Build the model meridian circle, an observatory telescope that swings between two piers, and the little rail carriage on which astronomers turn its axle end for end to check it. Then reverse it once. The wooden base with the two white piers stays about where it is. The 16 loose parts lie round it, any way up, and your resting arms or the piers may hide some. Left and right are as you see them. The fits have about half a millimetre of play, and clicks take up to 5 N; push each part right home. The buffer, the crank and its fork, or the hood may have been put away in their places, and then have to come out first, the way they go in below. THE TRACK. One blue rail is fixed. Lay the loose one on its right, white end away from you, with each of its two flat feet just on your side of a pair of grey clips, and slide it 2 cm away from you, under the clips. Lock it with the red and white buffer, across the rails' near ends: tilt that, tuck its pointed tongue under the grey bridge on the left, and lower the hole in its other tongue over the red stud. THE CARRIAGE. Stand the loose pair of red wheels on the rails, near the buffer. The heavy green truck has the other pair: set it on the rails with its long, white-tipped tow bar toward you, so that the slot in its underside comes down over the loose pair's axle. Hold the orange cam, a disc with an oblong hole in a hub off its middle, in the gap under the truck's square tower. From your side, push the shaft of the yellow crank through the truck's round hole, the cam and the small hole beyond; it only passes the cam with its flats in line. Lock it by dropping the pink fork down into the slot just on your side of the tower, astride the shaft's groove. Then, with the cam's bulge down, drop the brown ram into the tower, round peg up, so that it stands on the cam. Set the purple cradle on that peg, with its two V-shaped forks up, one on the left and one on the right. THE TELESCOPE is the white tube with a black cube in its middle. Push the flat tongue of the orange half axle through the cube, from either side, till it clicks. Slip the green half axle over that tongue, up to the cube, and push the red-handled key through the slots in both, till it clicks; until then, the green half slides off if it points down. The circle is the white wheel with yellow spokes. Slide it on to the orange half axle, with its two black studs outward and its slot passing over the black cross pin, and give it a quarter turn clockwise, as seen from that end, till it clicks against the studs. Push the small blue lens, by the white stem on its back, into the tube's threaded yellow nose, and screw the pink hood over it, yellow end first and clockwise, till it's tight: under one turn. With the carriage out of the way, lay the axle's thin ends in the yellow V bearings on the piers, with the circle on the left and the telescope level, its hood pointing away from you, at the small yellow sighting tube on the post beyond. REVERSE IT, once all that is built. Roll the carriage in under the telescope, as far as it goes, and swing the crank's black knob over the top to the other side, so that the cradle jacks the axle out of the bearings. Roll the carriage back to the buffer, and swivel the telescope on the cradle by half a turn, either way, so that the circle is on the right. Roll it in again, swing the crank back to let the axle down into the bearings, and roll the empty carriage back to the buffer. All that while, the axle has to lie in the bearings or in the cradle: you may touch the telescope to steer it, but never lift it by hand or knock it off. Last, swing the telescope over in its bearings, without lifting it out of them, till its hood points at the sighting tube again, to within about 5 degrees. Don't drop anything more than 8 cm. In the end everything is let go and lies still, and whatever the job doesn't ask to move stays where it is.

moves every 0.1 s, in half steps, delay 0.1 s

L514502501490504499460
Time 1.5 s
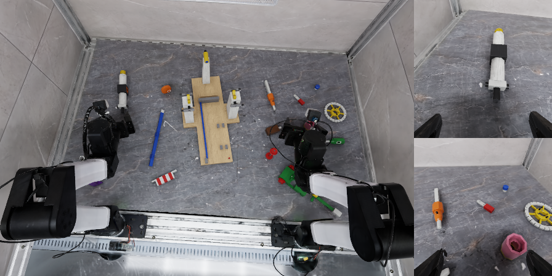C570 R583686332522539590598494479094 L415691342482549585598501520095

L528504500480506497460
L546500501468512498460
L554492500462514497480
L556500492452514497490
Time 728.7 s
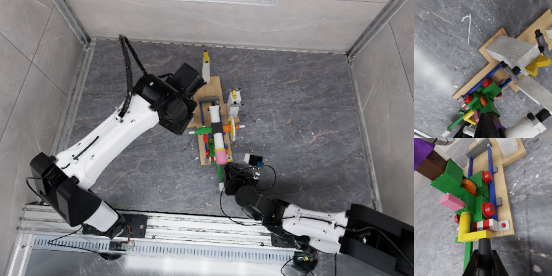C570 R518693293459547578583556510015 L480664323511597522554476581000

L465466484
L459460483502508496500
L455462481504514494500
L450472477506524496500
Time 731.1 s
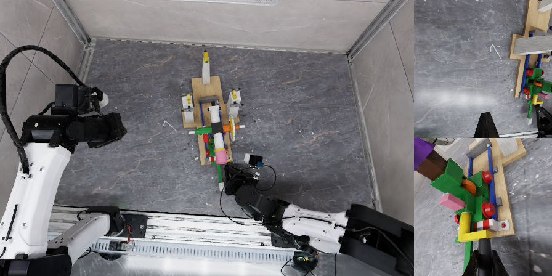C570 R518693293459547578583556510015 L438659314529589534591463519000

L497498488510526493500
L501500486510524493500
L505500486508520493500
L503500486508518493500
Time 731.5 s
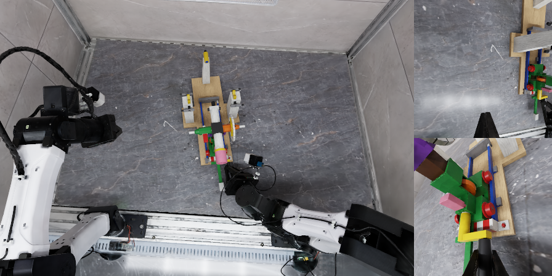C570 R518693293459547578583556510015 L435659313532588535592463510000

L501498488507518491500
L503498490505516492500
L509498491503514492500
L515498491503512492500
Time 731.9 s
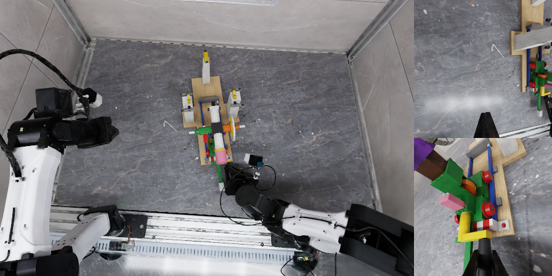C570 R518693293459547578583556510015 L434659313533587535593463505000

L514500493503508492500
L514498495503506492500
L512500495501506492500
L510498497504504494500
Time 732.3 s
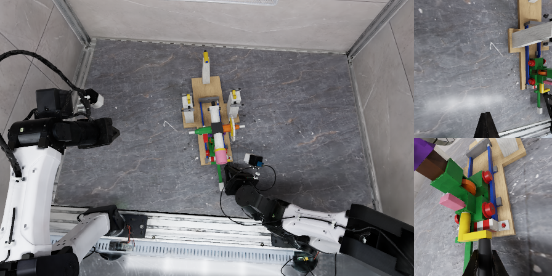C570 R518693293459547578583556510015 L434659312535587535592462502000

L506498498
L504498498
hold
hold
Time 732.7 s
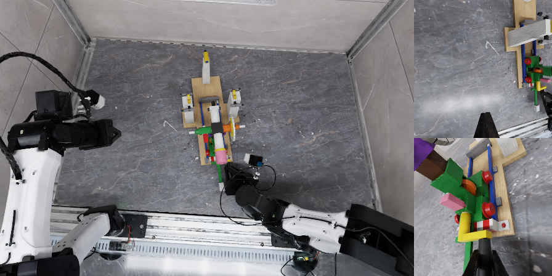C570 R518693293459547578583556510015 L436659311538586535591459500000

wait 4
R500498506502500496500
R499496510502500494500
R497496520501500490500
R496496528503500488500
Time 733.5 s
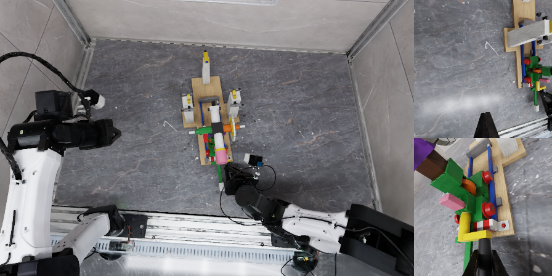C570 R518693293459547578583555510015 L436659311538585535591459500000

R496498534503500486500
R496498534503500486500
R496498534501498488500
R496498534501498490500
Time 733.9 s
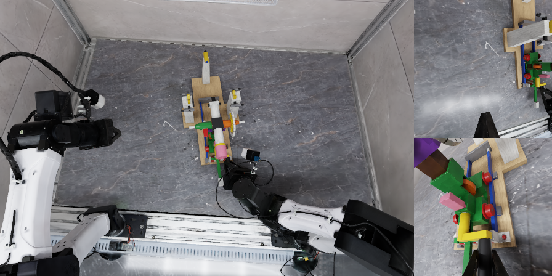C570 R517693297463548579586550510015 L436659311538585535591459500000

R496498534502498494500
R496498534
R494498534
R495496536
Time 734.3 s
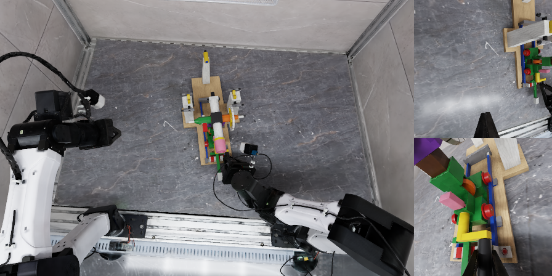C570 R517693302464549579587547511015 L436659311538585535591459500000

R495496536
R495496536
R494496534
R494496534
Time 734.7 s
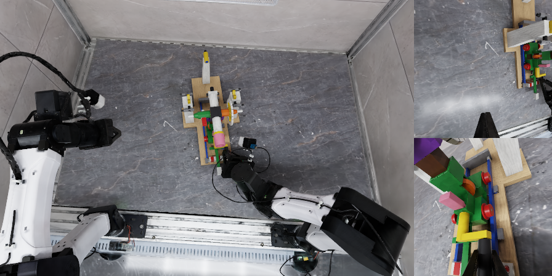C570 R516693307464549579588547510015 L436659311538585535591459500000

R496496524
R496498524
R496496524
R496496526
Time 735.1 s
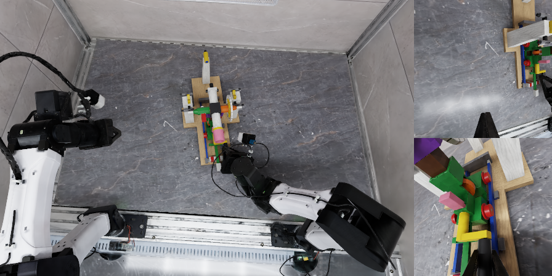C570 R516693310464549579588547510015 L436659311538585535591459500000

R496496524
R496496522
R496496522
R496496522
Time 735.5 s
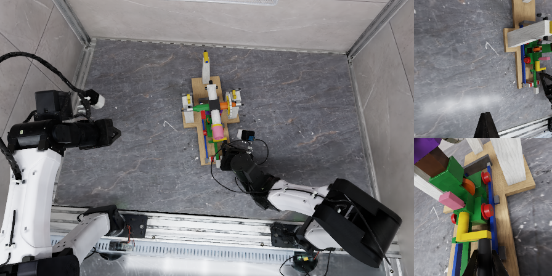C570 R515693313464550579588547510015 L436659311538585535591459500000

R495496518
R497496512
R497496510
R497496508
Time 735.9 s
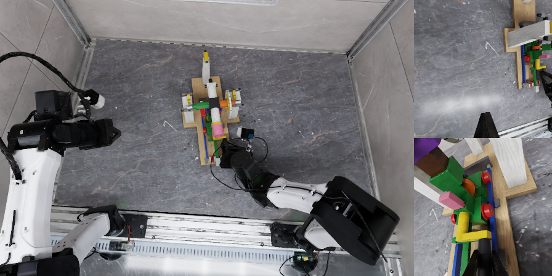C570 R515693314464550579588547510015 L435659311538586535591459500000

R497496508
R497496508
R497496508
R498496504
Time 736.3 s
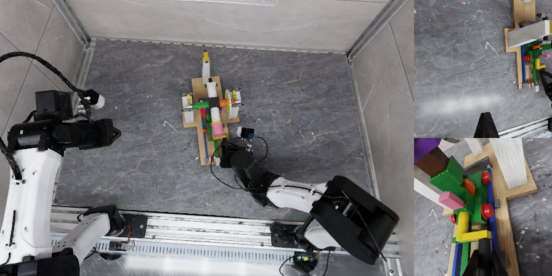C570 R515693315464550579588547510015 L435659311538586535591459500000

R498496502
hold
hold
hold
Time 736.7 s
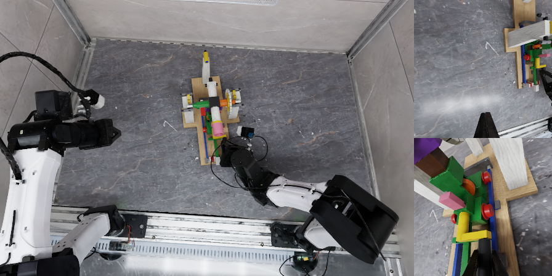C570 R515693315464549579588547511015 L435659311538586535591459500000

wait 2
R498498504
R499500510
R497498514
R497498516
R497498516
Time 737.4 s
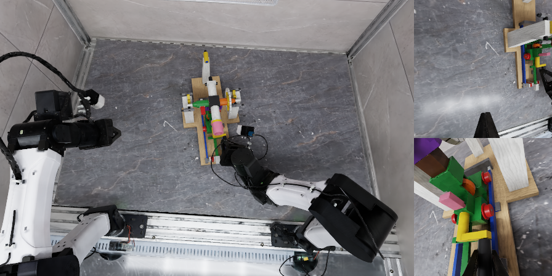C570 R515693316463549579587547511015 L435659311538586535591459500000

R497498516
R497498518
R497498518
R497498518
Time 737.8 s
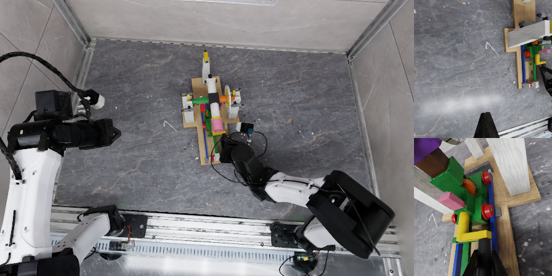C570 R515693319463549579587548511015 L435659311538586535591459500000

R497498516
R497498514
R497498512
R499498510
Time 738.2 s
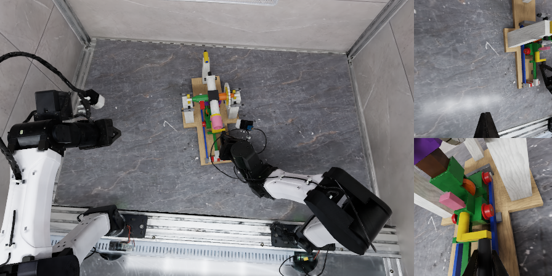C570 R514693321463549579587548511015 L435659311538586535591459500000

R499496510
R499496510
R499496512
R499498510
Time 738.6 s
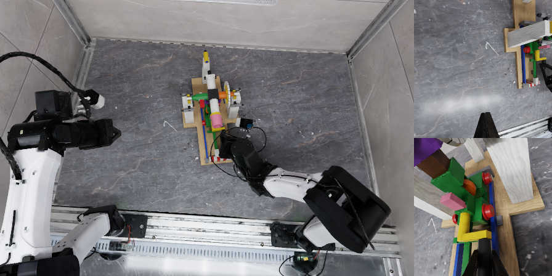C570 R514693322463549579587548511015 L435659311538586535591459500000

R498498506
hold
hold
hold
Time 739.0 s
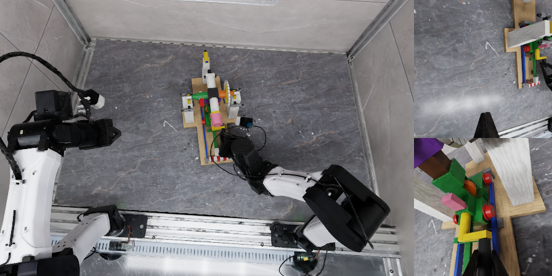C570 R514692323463549579587548511015 L435659311538586535591459500000

hold
hold
hold
hold
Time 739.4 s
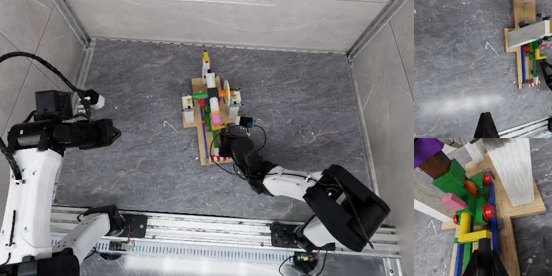C570 R514692323463549579587548511015 L435659311538586535591459500000

hold
R498494498504502500500
R496486496508504499500
R496482496514508501500
R498478500518512503500
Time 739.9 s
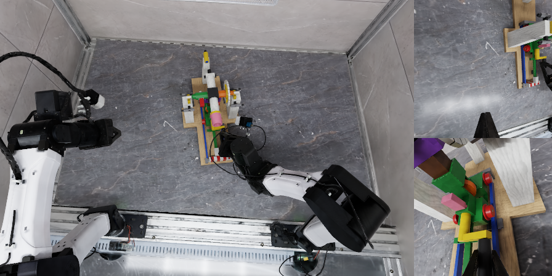C570 R514692323464549579588547511015 L435659311538586535591460500000

R496474500524514504500
R496474500528516506500
R494468500533516508500
R494464500535516508500
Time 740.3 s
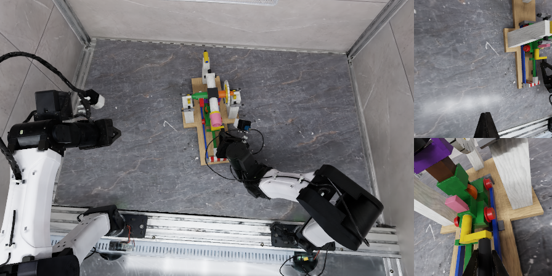C570 R513692323470543585589544509015 L435659311538586535591460500000

R490460501535514508500
R488458499535512510500
R484458499529508508500
R480456497525504508500
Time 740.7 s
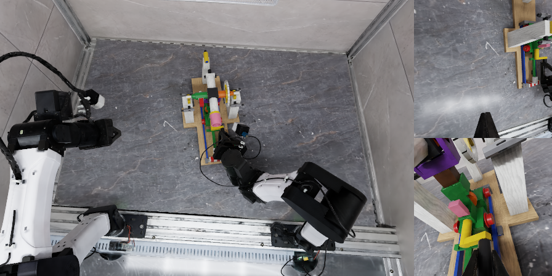C570 R513691323478533592592539508015 L435659311538586535591460500000

R474456496520500503500
R474464496514500497500
R482478497510500495500
R494490498504500496500
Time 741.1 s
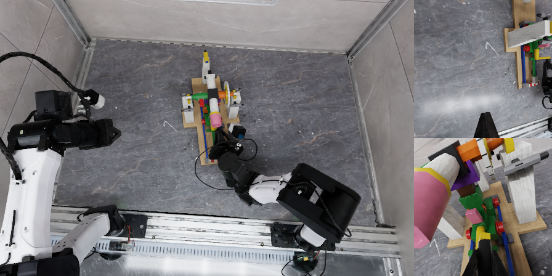C570 R509685323478525594592538511015 L435659311538586535591460500000

R504500498
R504500496
R504500496
R504500496
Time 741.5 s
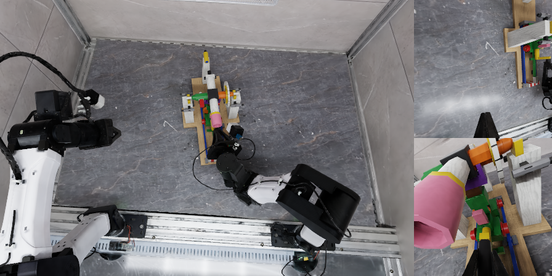C570 R508684323478524594592537512015 L435659311538586535591460500000

R506500498
R506500498
R506500498
R506500498
R506500498
R504500498
R504500498
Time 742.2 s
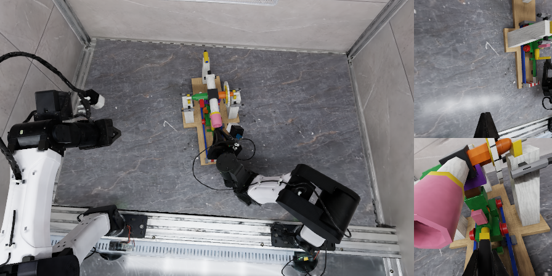C570 R509685323478524595592537512015 L435659311538586535591460500000

hold
hold
hold
R498500498501502492500
R492498497503502482500
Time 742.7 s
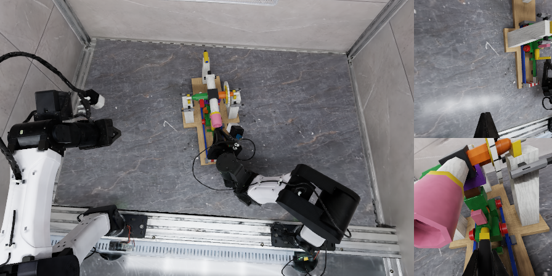C570 R509685323479524595592536512015 L435659311538586535591460500000

R488498499504502472500
R484496501504500466500
R482496503503500464500
R482498503503500462500
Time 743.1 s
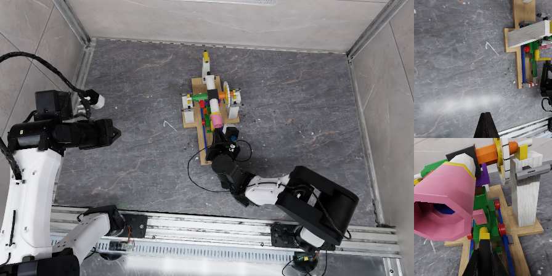C570 R508684322483525595596524511015 L435659311538586535591460500000

R482498503503500462500
R484500503503500462500
R482502503505500462500
R480502503505498464500
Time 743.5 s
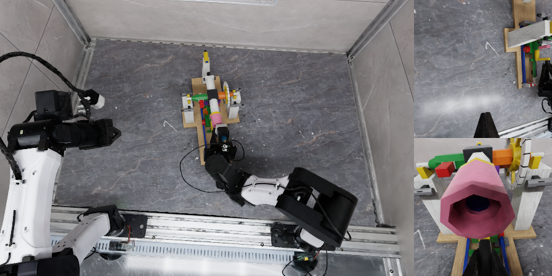C570 R506684321488526596599505511015 L435659311538586535591460500000

R478504504505498464500
R478504504503498464500
R474506504503498462500
R472508502503498460500
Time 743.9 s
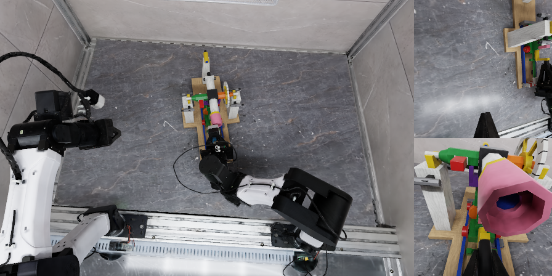C570 R505684321493526596598487511015 L435659311538586535591460500000

R472512502501500462500
R472516502497500462500
R472520502486504467500
R472526500478506471500
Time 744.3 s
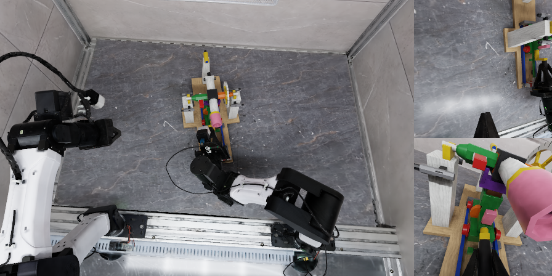C570 R502684321499526597594468510015 L435659311538586535591460500000

R476532498468508476500
R481542493463510483500
R489544491469508486500
R495550490469508488500
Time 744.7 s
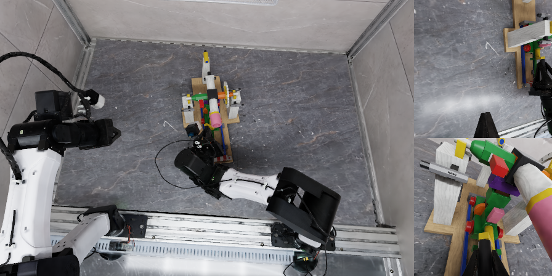C570 R499684322507535593591460508015 L435659311538586535591460500000

R499556492469508488500
R497554492471506490500
R497556492473504492500
R499558490475502494500
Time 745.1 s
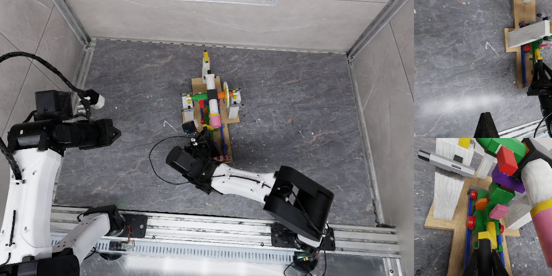C570 R498685322513542590590458507015 L435659311538586535591460500000

R499560490477500494500
R501558490479498493500
R503554492481498493500
R503550492481498493500
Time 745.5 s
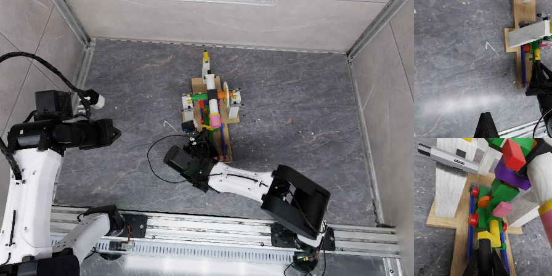C570 R497686322513544589591459507015 L435659311538586535591460500000

R503550492481498491500
R503550492481498491500
R503550492481498491500
R507544491485498493500
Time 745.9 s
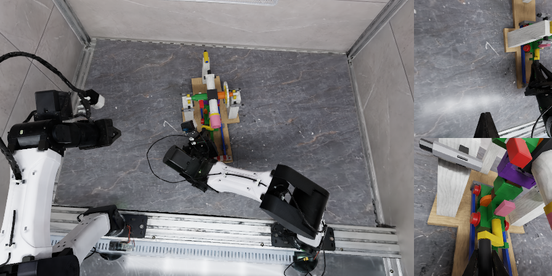C570 R496688322513546588591459508015 L435659311538586535591460500000

R510530493489500493500
R510514497494500496500
R506508500
R506506500
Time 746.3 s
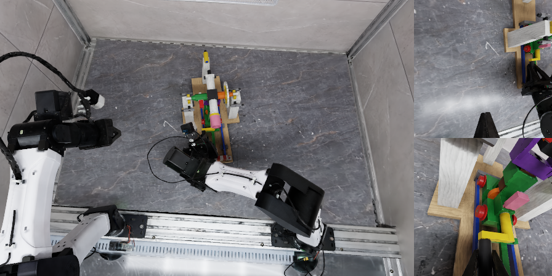C570 R497692321514550586590458510015 L435659311538586535591460500000

R506506500
R506506500
R504504500
R504504500
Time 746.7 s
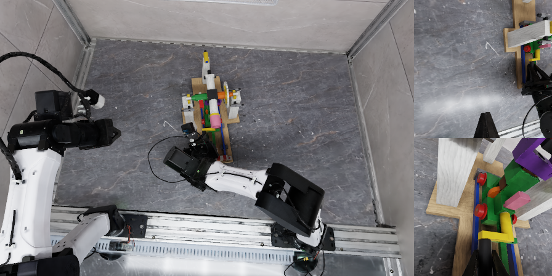C570 R497692321514550585590457510015 L435659311538586535591460500000

hold
hold
R498494500
R498496500
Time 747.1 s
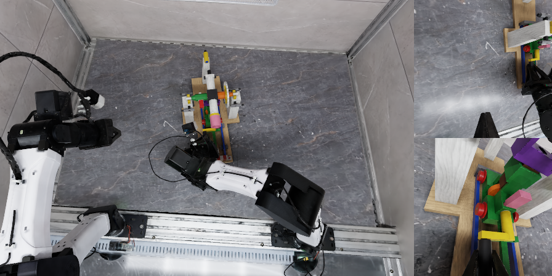C570 R498693321514552584590457512015 L435659311538586535591460500000

R498496500
R498496500
R498496500
R498496500
R498496500
R499494492
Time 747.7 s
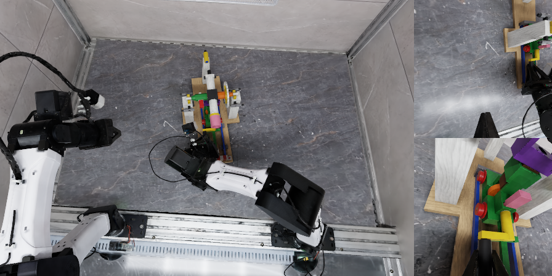C570 R498693321514552584590457512015 L435659311538586535591460500000

R499494484
R501494480
R502494476
R504494472
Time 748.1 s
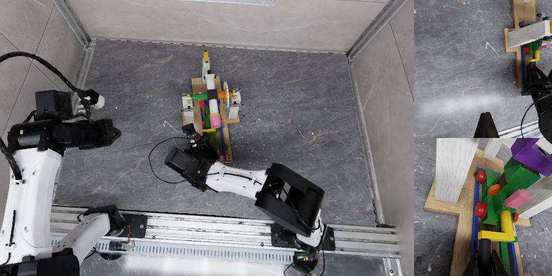C570 R498693320514551585589456511015 L435659311538586535591460500000

R504492472
R504492470
R504492468
R505492464
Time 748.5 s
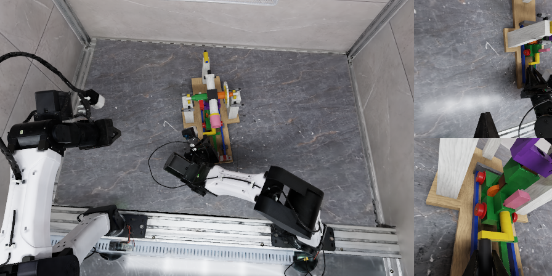C570 R498693317515549586589455510015 L435659311538586535591460500000

R507492457
R507494453
R507494453
R507494453
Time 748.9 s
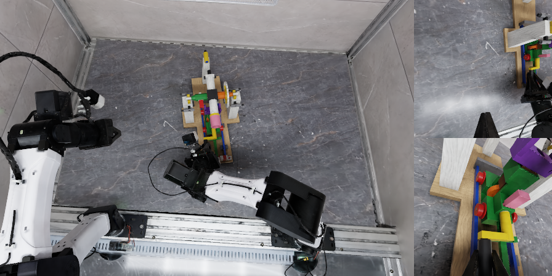C570 R499693312515549586589455510015 L435659311538586535591460500000

R507494453
R507494453
R507494453
R507492453
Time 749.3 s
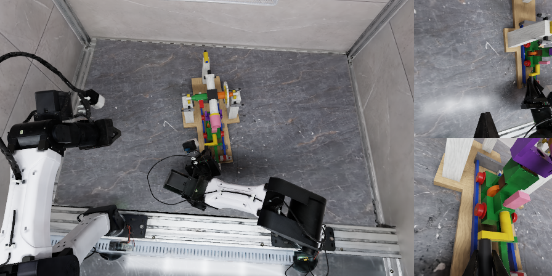C570 R499693307515549586589455510015 L435659311538586535591460500000

R507494453
R509494453
R509494453
R507494453494500504500
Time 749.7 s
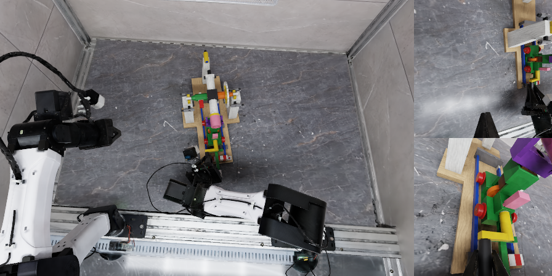C570 R500693301515548586589455510015 L435659311538586535591460500000

R507494455494500504500
R505494464494500504500
R506494470494500504500
R504494474494500504500
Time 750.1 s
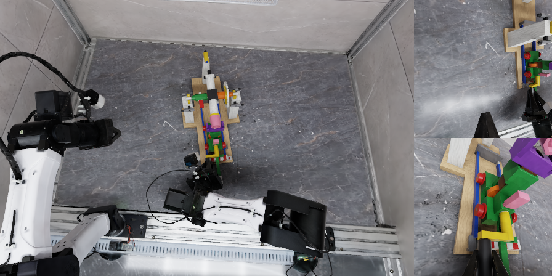C570 R500693296515549586589455510015 L435659311538586535591460500000

R504496474494500504500
R504496472
R506496472
R506498470
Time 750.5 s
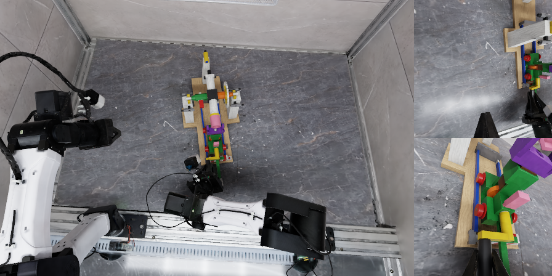C570 R501693294515548586589456510015 L435659311538586535591460500000

R504498476494500502500
R505496482494500502500
R503496486494500502500
R503496488494500502500
